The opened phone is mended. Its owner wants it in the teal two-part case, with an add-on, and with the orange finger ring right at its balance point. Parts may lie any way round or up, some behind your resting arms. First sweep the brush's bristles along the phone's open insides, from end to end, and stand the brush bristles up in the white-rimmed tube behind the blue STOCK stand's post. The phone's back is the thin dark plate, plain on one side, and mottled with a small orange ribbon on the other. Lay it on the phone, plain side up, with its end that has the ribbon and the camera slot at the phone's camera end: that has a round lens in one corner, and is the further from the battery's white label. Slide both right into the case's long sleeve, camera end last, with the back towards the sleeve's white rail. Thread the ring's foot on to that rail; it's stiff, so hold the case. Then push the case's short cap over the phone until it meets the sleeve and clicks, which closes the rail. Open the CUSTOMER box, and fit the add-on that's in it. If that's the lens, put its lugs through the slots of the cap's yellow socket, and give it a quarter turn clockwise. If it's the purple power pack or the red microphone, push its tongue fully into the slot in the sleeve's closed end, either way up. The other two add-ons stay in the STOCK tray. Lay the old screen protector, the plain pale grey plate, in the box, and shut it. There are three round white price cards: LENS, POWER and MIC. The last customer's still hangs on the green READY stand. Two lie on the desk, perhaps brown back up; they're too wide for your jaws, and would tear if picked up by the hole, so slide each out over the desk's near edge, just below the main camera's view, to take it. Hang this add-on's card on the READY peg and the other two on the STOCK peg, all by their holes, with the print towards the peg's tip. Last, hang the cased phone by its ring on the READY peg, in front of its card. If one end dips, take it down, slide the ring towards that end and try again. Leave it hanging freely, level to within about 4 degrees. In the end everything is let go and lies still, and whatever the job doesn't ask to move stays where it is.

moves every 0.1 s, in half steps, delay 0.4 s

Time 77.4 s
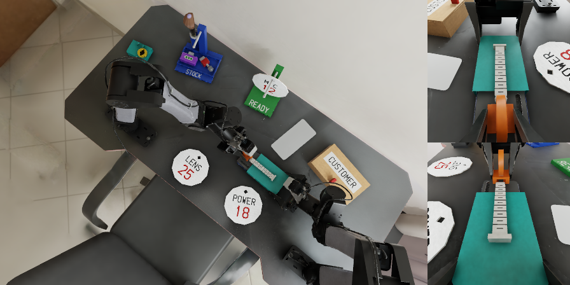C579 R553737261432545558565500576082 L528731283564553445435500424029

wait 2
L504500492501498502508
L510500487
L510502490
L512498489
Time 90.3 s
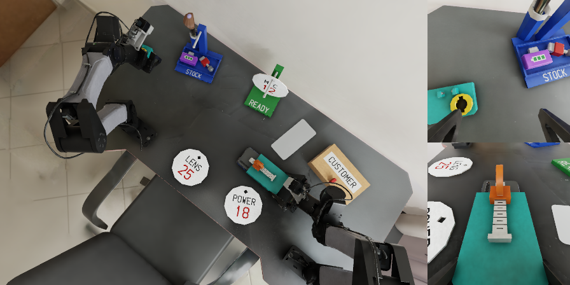C579 R553737261432545558565500576082 L441719375542579545581491441091

L457512545522488513500
L475508536520494510500
L484508532519498508500
L490490533519500506500
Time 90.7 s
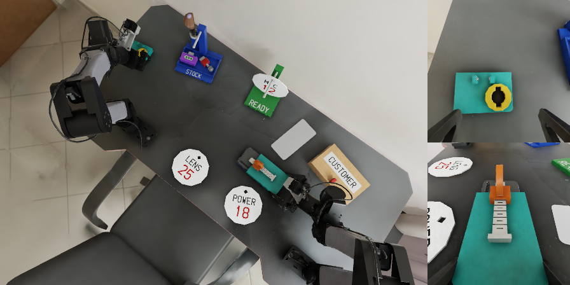C579 R553737261432545558565500576082 L429729380531581550589494455091

L493472538522502506500
L493460540522502506500
L493462538522502506500
L494464535519502506500
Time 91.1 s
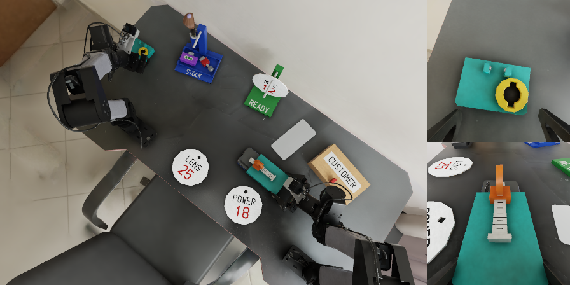C579 R553737261432545558565500576082 L427736380529581551590495457091

L492464536519502506500
L494464535519502506500
L491464534519500506500
L492466533519502506500
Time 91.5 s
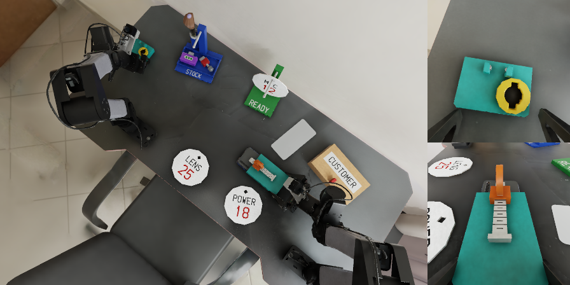C579 R553737261432545558565500576082 L427735381529580552590495457091

L493468528516500505500
L495474524512502503500
L495484514507500502500
L496494505
hold
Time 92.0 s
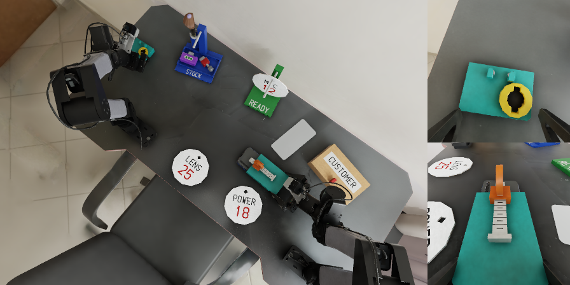C579 R553737261432545558565500576082 L426733384528578556590499457091

L500502497
L500504497
L500504497
L499502496
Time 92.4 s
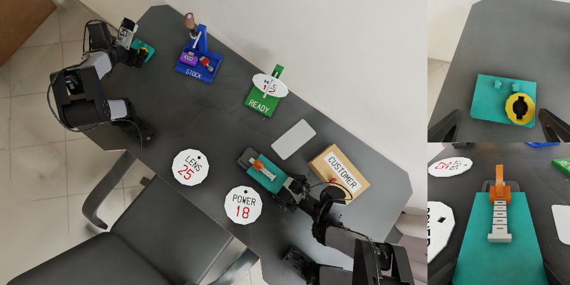C579 R553737261432545558565500576082 L426731386528576559590501456091

L499502496
L499502496
L499504496
L499504496
L499504496
L500504497
L499504496
L499504496
L500504497
L511472494498506497500
L518440491498514494500
L521440504502522493500
L524464515502532493500
L522520503498530494500
L518552497496526495500
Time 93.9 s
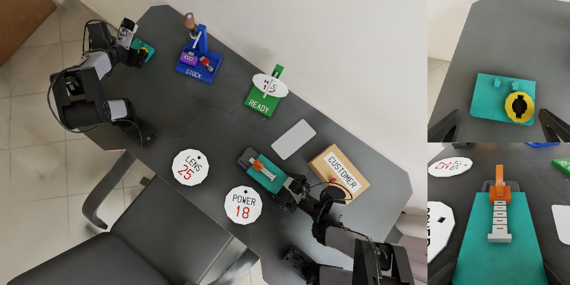C579 R553737261432545558565500576082 L426729385527576559590501456091

L512554493498518497500
L510550493498512497500
L504536495499506498500
L499524498500502500500
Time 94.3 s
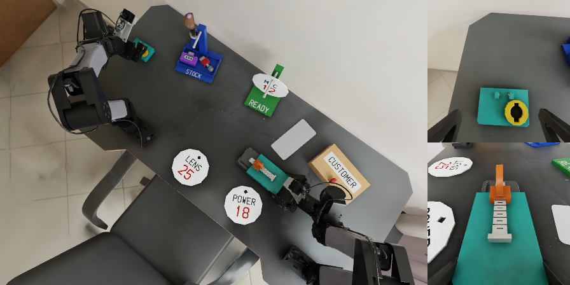C579 R553737261432545558565500576082 L428723388534575557585503447091

L499516498
L499516496
L499518496
L499518496
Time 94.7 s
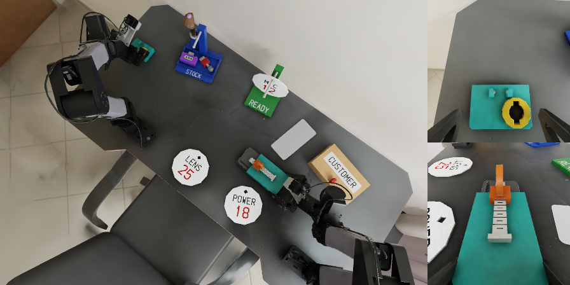C579 R553737261432545558565500576082 L428729388535577554582502443091

L499518496
L501518494
L501516494
L500508497
hold
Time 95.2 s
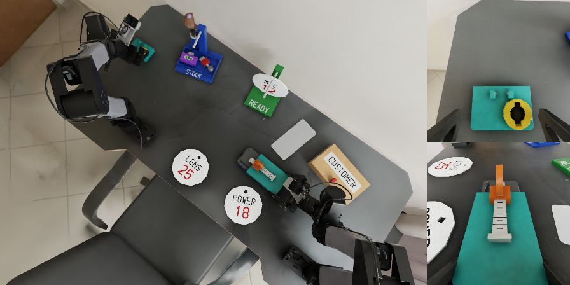C579 R553737261432545558565500576082 L428729388535576554582502443091

hold
hold
L503500498
L503500498
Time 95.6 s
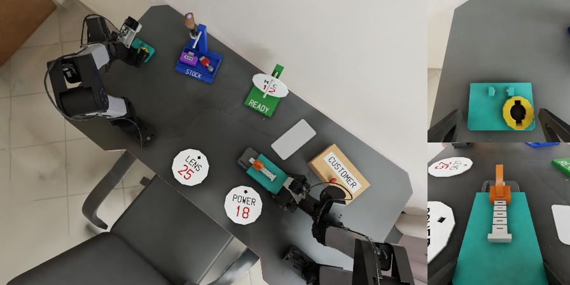C579 R553737261432545558565500576082 L428731387535577554582502443091

L503500498
L503500498
L503500498
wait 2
L502510496496500498500
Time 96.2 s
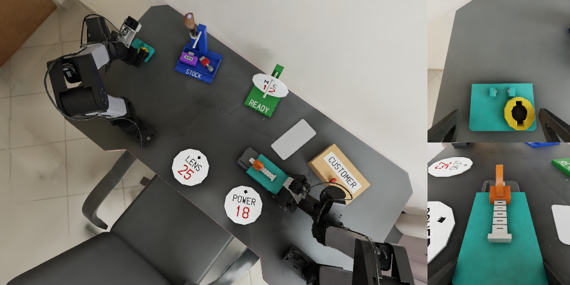C579 R553737261432545558565500576082 L428731387535577554582502443091

L504518492492500496500
L502520493492500496500
L500518497493498498500
L498516504502498499500
L498518507506498501500
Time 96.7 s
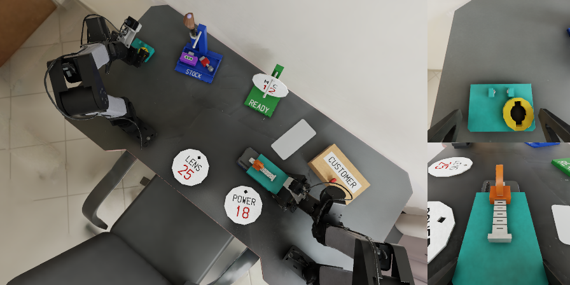C579 R553737261432545558565500576082 L428732387536577553582501443091

L498512507507498502500
L497500510507498502500
L497492512507498502500
L497494512
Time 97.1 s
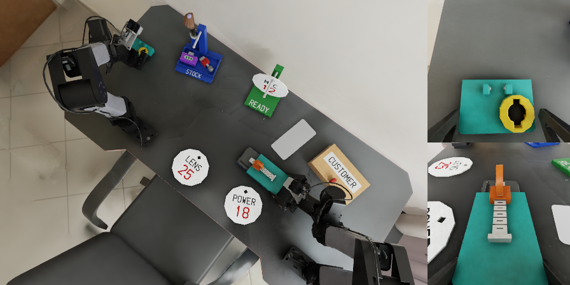C579 R553737261432545558565500576082 L428735386537578550582498443091

L497494510
L498496507
L498496507
L498498504
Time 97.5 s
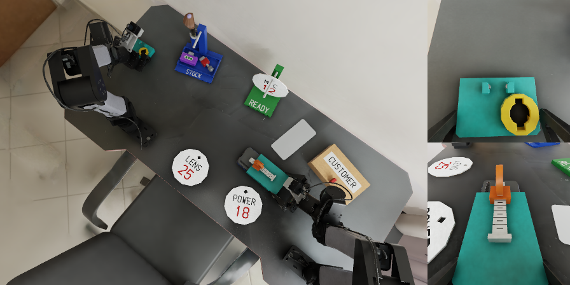C579 R553737261432545558565500576082 L428737386537578551582499443091

hold
hold
L498498501500500500474
L498498501500500500474
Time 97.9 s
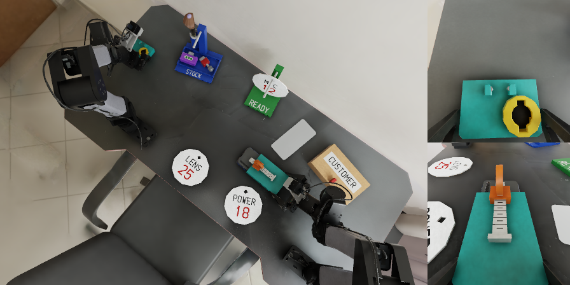C579 R553737261432545558565500576082 L428736386537577552582500443091

L498500501500500500484
L498500501500500500484
L498500501500500500484
hold
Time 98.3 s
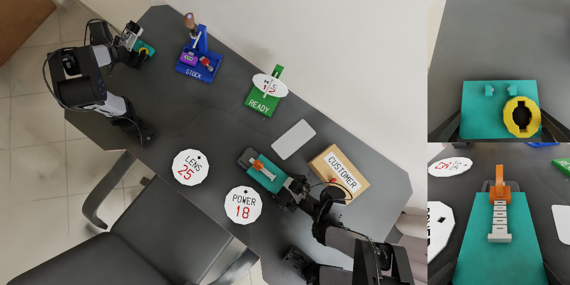C579 R553737261432545558565500576082 L428736387537577552582500443082

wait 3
L501470494497500500490
L503440488493500498490
L513422480492506496490
L522416473493512498490
L545422441489528496490
L567424412485544494490
L585416393488556494490
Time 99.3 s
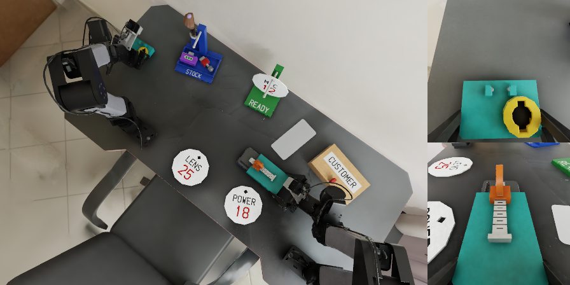C579 R553737261432545558565500576082 L428730387537577552582500443082

L596410385491562494490
L602420376494564495490
L601430371495564496490
L596448372496558501490
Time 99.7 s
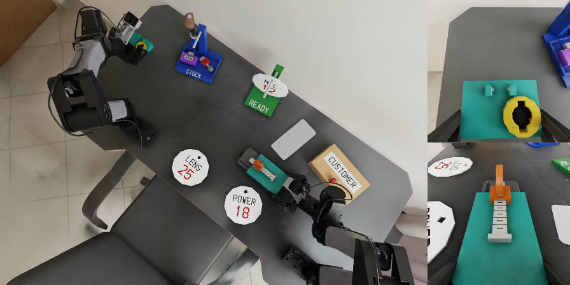C579 R553737261432545558565500576082 L433718381542578547574500433082

L590458380496554505490
L591472389500548503490
L587484399501542502490
L589490405502536499490
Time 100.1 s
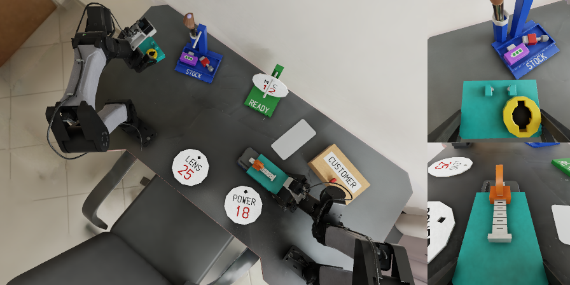C579 R553737261432545558565500576082 L448706366554578533549503413082

L587496412502532496490
L592510416499530496490
L597516419499528496490
L606522415498530494490
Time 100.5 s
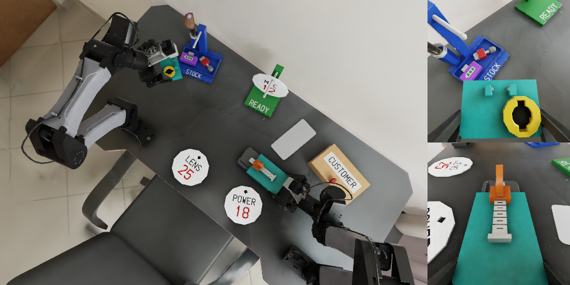C579 R553737261432545558565500576082 L464702350561577517521506402082

L612524413498532491490
L611536411497534490490
L611536408499538486490
L611540404500546483490
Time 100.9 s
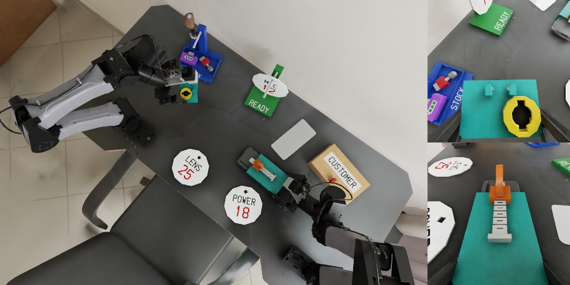C579 R553737261432545558565500576082 L481704330564577497490504401082

L611540398497552480490
L601542409497552480490
L593538415496550478490
L580526430498546477490
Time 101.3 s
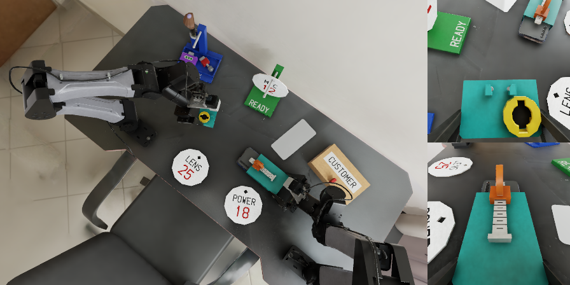C579 R553737261432545558565500576082 L495715313557579479466499406082

L573518440498542477490
L563508450499534478490
L555506456498528481490
L549500463501516484490
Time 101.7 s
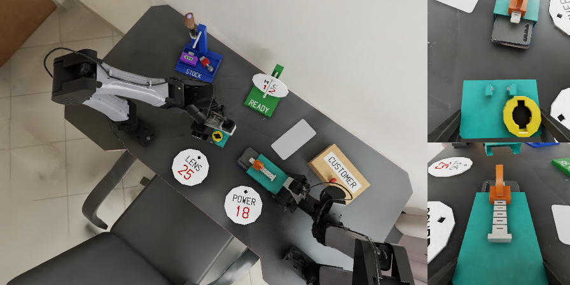C579 R553737261432545558565500576082 L504728303550580467449497414082

L551496471502506486490
L544496472500504490490
L538500474500502493490
L524502482498502497490
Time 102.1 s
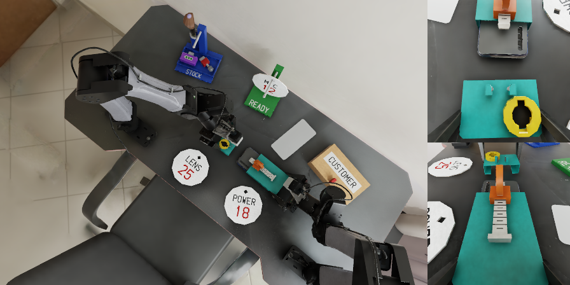C579 R553737261432545558565500576082 L511735297547579461438498422082

L512502489
L507498492
L505498494
L505498494
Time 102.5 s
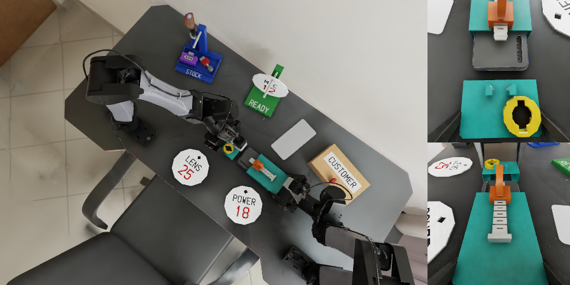C579 R553737261432545558565500576082 L514736294547578460436499423082

L505498494
L505498494
L505498494
L504500492
L502500493
L501498494
hold
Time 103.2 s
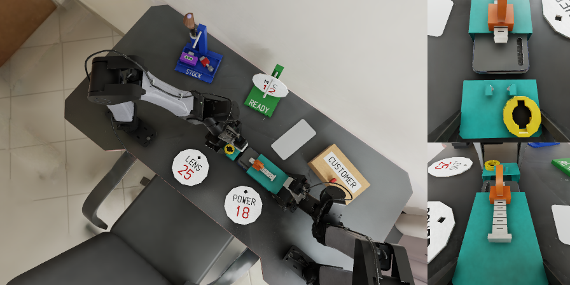C579 R553737261432545558565500576082 L515736294548578460436500423082

hold
hold
L504498492496504501490
L508498484494504499490
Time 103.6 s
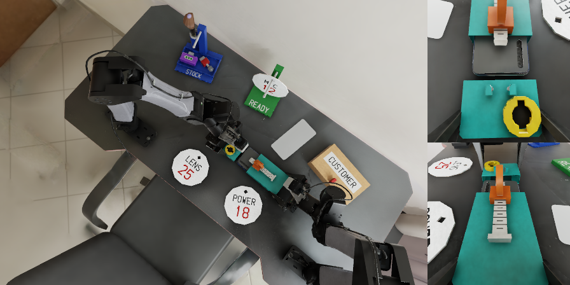C579 R553737261432545558565500576082 L516736294548578459436500424082

L510496480493506498490
L516496481496504498490
L519498486497502500490
L524498485
L524498485
L517498490
L517498490
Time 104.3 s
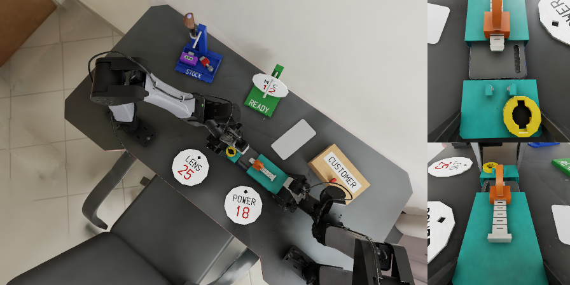C579 R553737261432545558565500576082 L517736292548577457434499425082

L518498487
L516498491
L516500491
L516500488
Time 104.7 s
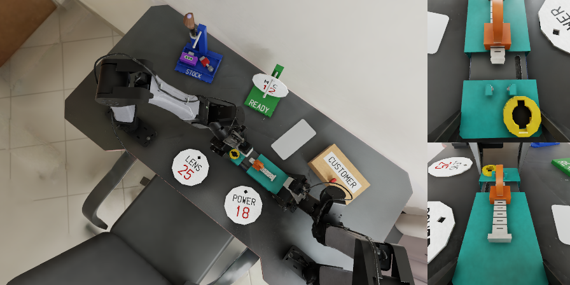C579 R553737261432545558565500576082 L520736289548576456434499425082

L519500486
L520502483502498503490
L518502484
L518502484
